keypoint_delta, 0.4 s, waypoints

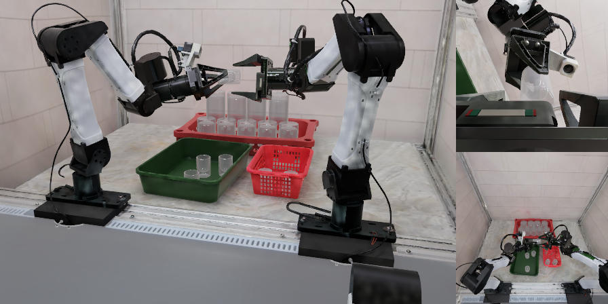R 25 200 1161, -95 6 31, 4 -96 29, 71. L -12 193 1165, 97 -23 5, 8 50 86, 40. Camera 489, 0 33 94, 100 0 0

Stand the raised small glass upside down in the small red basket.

R494500503500495503501504501 L500501501499494490501505509
